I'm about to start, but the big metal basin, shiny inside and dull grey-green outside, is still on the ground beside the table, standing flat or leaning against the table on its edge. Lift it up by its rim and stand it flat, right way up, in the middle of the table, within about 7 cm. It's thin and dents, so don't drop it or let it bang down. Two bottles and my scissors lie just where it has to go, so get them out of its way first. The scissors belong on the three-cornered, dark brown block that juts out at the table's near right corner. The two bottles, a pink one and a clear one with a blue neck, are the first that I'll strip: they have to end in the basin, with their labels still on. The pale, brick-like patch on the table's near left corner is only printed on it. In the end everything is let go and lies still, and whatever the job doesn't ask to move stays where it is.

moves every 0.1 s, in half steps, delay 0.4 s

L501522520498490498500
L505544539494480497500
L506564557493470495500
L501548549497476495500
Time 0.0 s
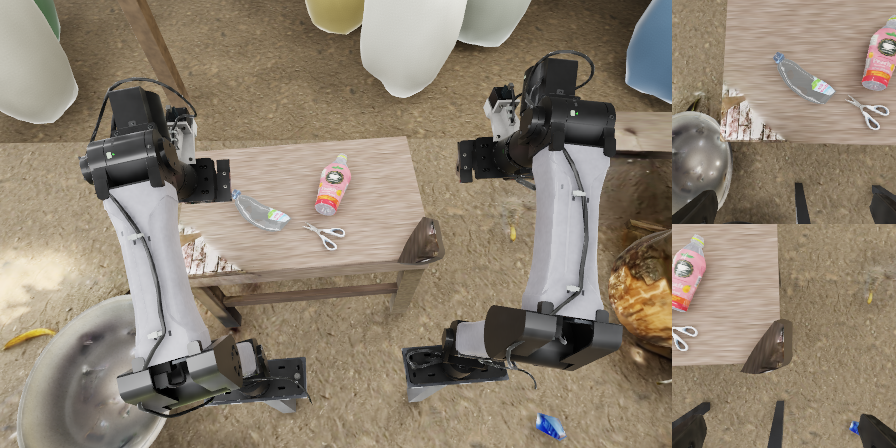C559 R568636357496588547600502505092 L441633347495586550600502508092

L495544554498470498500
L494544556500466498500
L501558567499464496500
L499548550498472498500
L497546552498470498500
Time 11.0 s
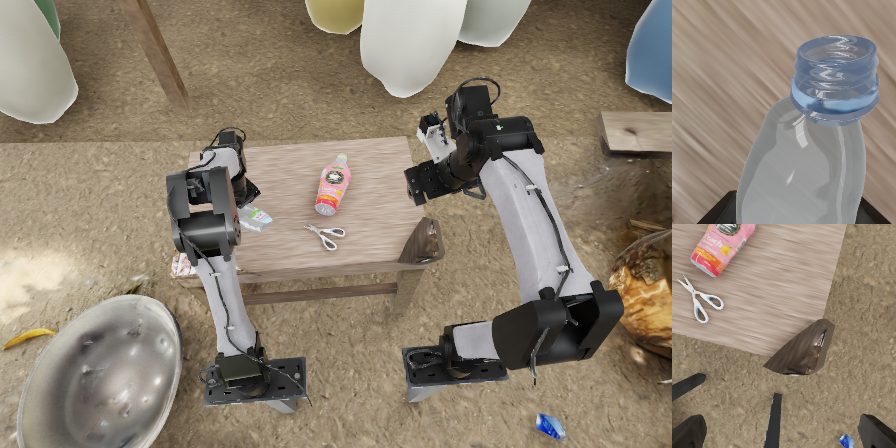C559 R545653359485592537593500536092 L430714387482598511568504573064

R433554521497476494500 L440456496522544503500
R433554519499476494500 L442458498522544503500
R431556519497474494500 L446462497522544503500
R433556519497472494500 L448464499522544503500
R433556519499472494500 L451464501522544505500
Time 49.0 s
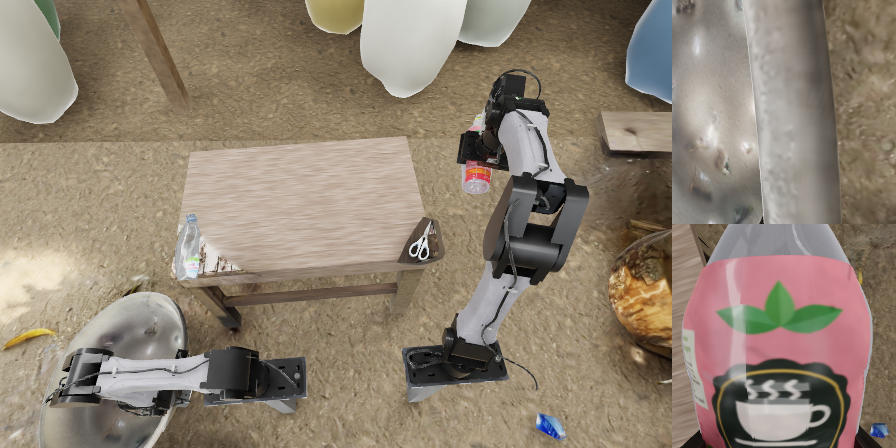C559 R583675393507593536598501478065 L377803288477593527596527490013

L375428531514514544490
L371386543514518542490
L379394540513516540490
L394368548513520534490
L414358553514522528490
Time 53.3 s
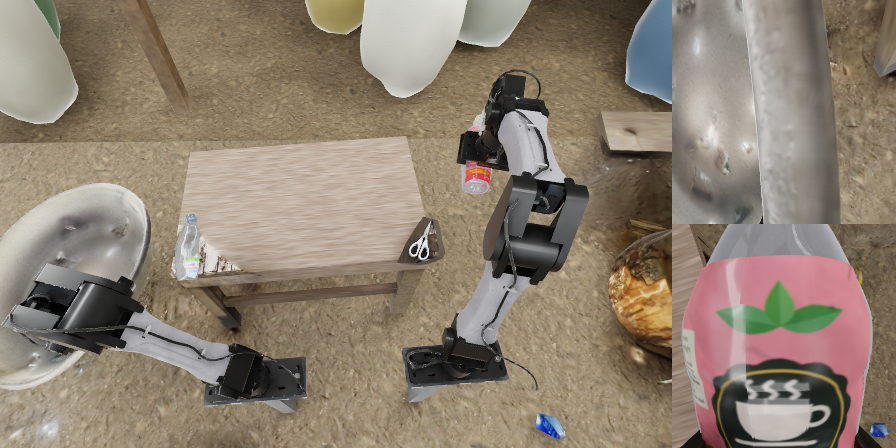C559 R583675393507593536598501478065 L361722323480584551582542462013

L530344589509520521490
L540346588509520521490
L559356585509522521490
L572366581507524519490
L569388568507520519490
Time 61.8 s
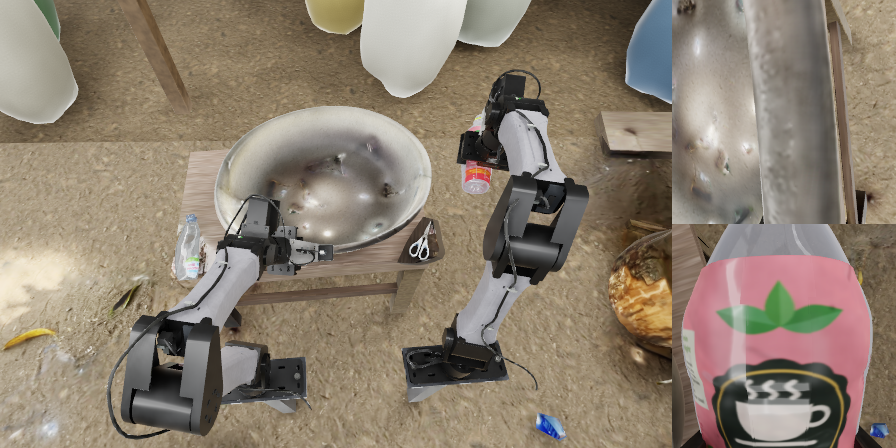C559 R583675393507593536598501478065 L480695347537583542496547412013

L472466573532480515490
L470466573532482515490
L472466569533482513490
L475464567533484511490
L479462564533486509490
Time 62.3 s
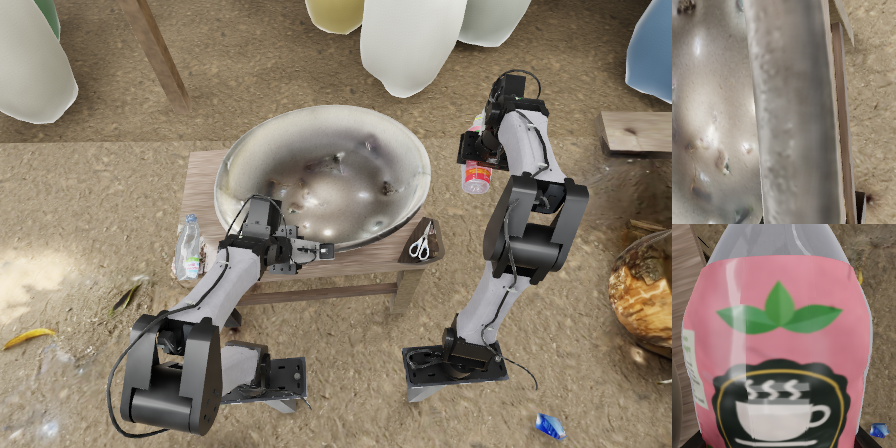C559 R583675393507593536598501478065 L481695347536583543498547412013

L485460563533492507490
L496456558534500503490
L508454556534506501490
L517452553533508496490
L519452553533510496490
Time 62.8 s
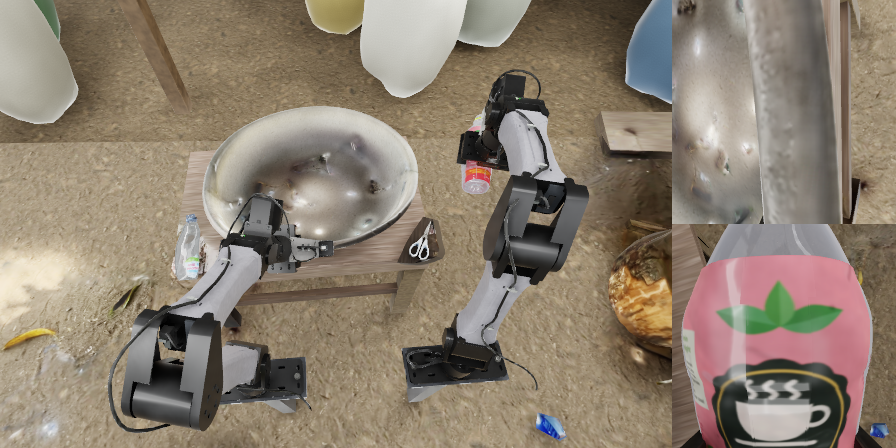C559 R583675393507593536598501478065 L476696349527585545503546411013

L517452553533508496490
L517452553531506494490
L517454553531504494490
L515456553531504492490
L513458550529502494490
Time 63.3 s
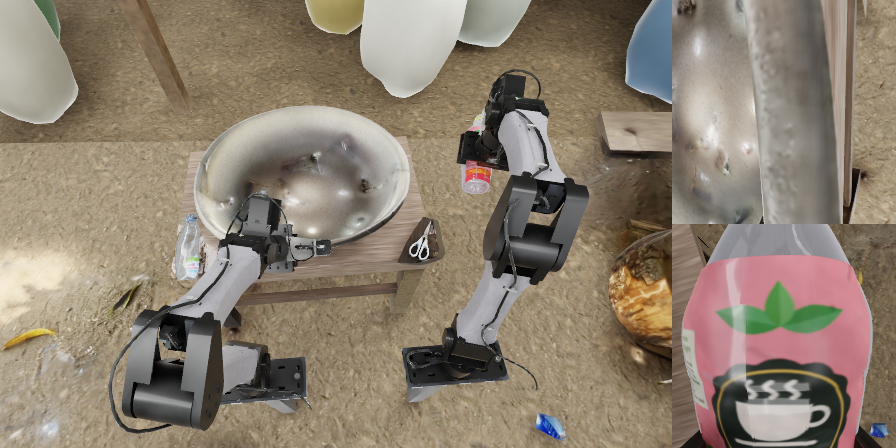C559 R583675393507593536598501478065 L475696349524586546502547412013

L513460550529502494490
L511460550529500494490
L509460550529500494490
L509460552529500494490
L509460552529500494490
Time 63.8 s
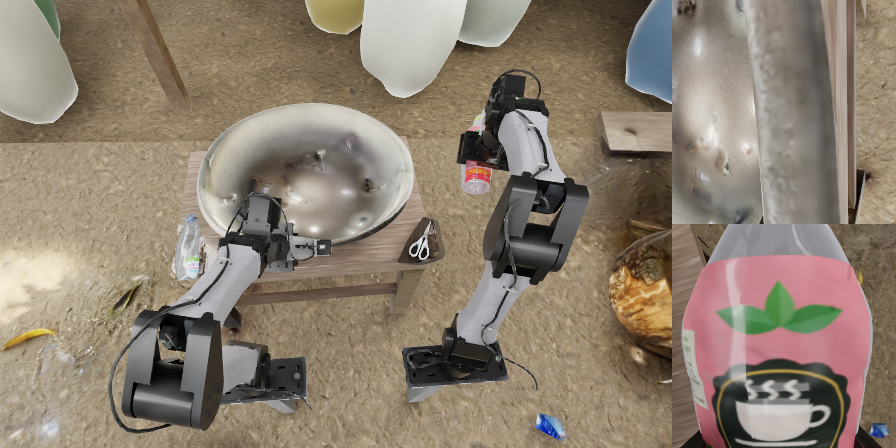C559 R583675393507593536598501478065 L475696350526585546500547412013

L508464547527498496490
L506468545525498495490
L504474541521496495490
L503478537519496497490
L502484531515496496490
L500490528512494498490
L500488530515494496490
L500490530512494498490
L498496526508492497490
L497500522506492497490
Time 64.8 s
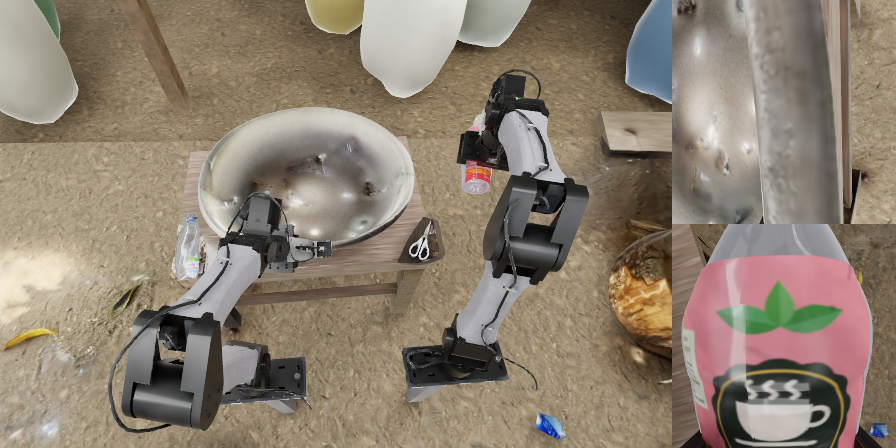C559 R583675393507593536598501478065 L475696348526586544500545411013

L497500522506492497490
L496506518504492499490
L494510513500490498490
L494514511498490498490
L494514511498490498490
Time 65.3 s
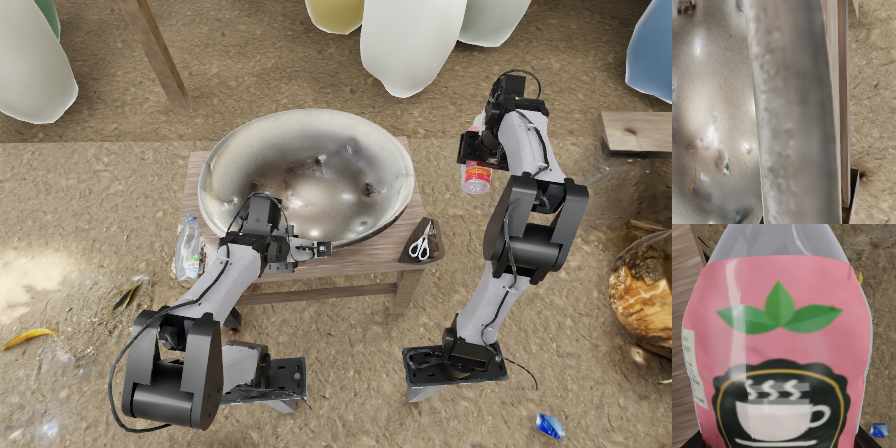C559 R583675393507593536598501478065 L475696348526586543500545411013

L494514511500490498490
L494514511500490498490
L494514511500490498490
L494514511500490498490
L494514511500490498490
L494514511500490498490
L494514511500492498490
L494514511500492500490
L494512511500492500490
L495512509500494500490
L495510507500494500490
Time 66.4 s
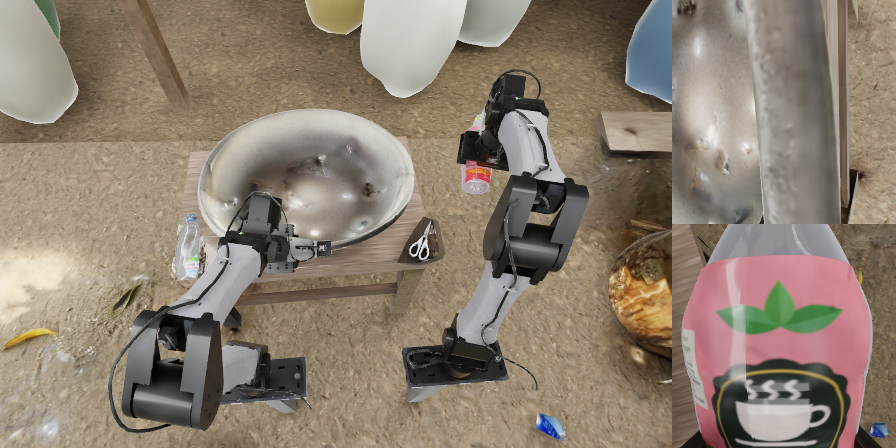C559 R583675393507593536598501478065 L476696348526586543501545411013

L495510507500494500490
L495510505500494500490
L495514505500494500490
L495518505
L493522505
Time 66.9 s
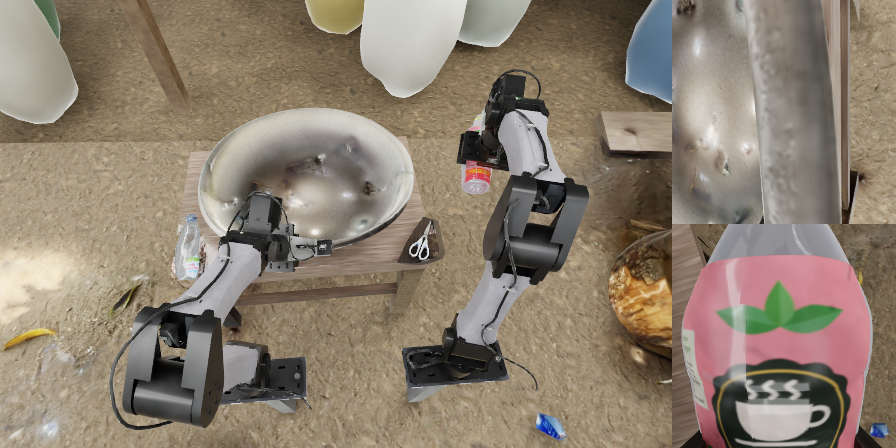C559 R583675393507593536598501478065 L476696349526586543501545411013

L494524503
L492524501500496502540
L492522499500496502540
L491526489495496503540
L490540466483496504519
L489544462481498503512
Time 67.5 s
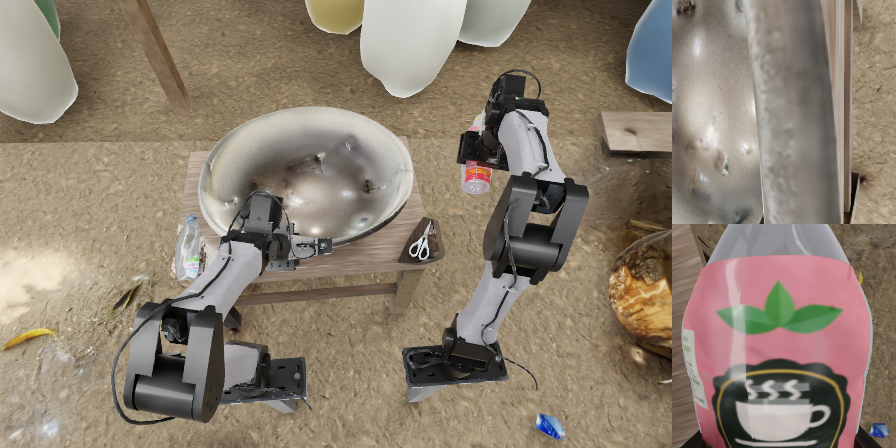C559 R583675393507593536598501478065 L476696351527585545502546411018

L488548456477498505500
L490548454477498505500
L490548454477498505500
L490546456477498505500
R469498502 L487520450479500503500
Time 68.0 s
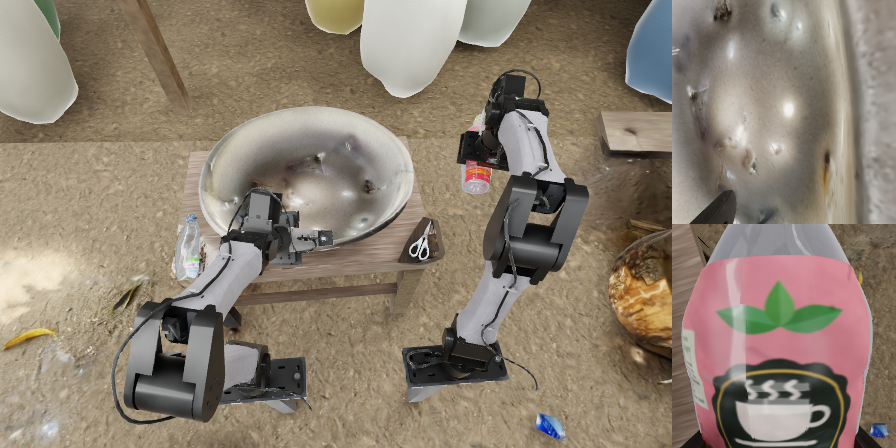C559 R583675393507593536598501478065 L477693356527580553504554416070

R441498506498496500500 L482502441479500503500
R418498509 L479482434479500503500
R430498507496496499500 L483486435479502503500
R435498503 L485482433477504503500
R437498501494502497500 L485476433475506503500
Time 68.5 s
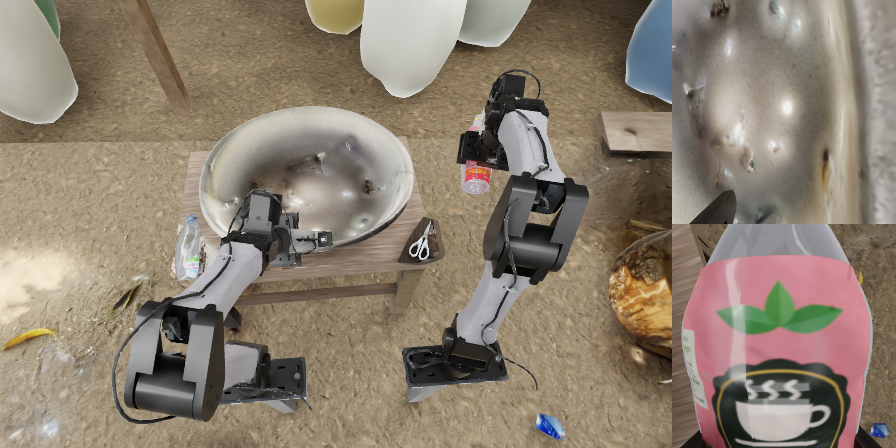C559 R582675394507593536598501479065 L476694355526581553504554416070

R425502500492502497500 L485462431477506503500
R437504499492502499500 L493472436478508501500
R440506498492502499500 L489466436480506499500
R440506496490504497500 L481458435482502496500
R428504498490502497500 L475446430483498494500
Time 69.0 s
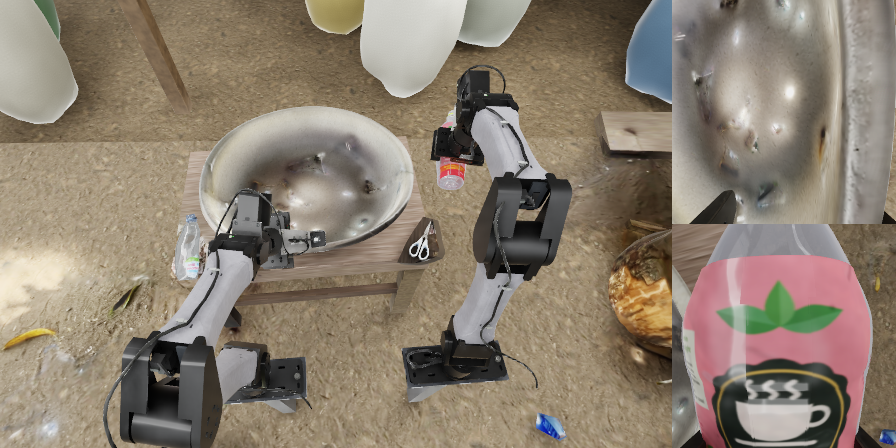C559 R564674397504593537599502485065 L471686351523581553507553416070

R438504496492502497500 L487460434483502494500
R440506494490502497500 L487476432477498491500
R440506494490504497500 L481484433476494487500
R427504500491502495500 L469476433476488485500
R440506494491502495500 L484480439480494485500
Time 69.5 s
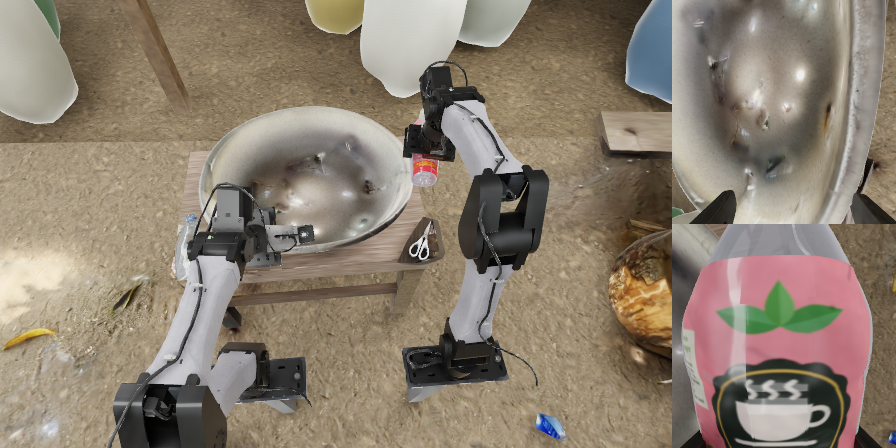C559 R548674399502593536599502489065 L465674348520579558512557418070

R443506490491502495500 L493488447482494483500
R445508490489504494500 L495500449481492479500
R430506494491502495500 L484498455483486477500
R443508492491502495500 L494498459485490480500
R443516488489502494500 L499500464485490478505
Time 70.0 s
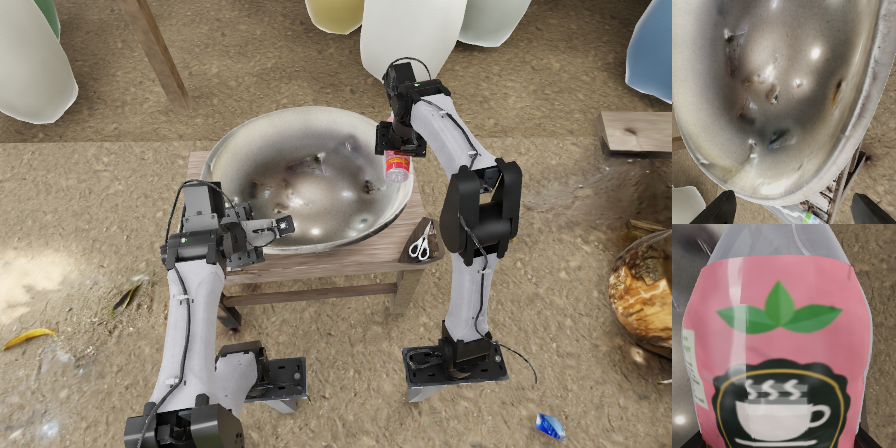C559 R535674401500594534600503492065 L457669345517579559524555420070

R445520490489502492500 L499504465485488476505
R434522495489500492500 L489504466485480474500
R447522487489500492500 L500506468485486476500
R454536486489500492500 L502508472487486474500
R457548486487500492500 L497510477488484472500
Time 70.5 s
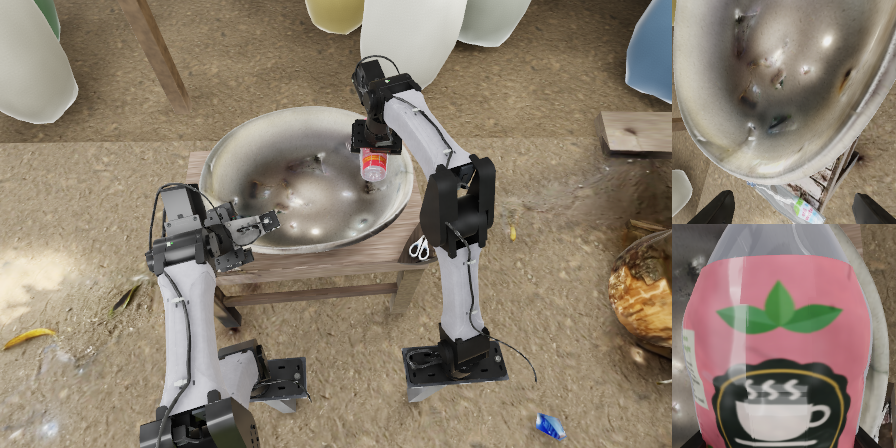C559 R521673403499594533600503494065 L449667344514578561537553424074

R447558493489500492500 L489514480488480470500
R459550492491500493500 L498512482489486474500
R466560485491498493500 L500512484492486473500
R475566491491500493500 L496514485494484471500
R470582496493498493500 L488520486494480469500
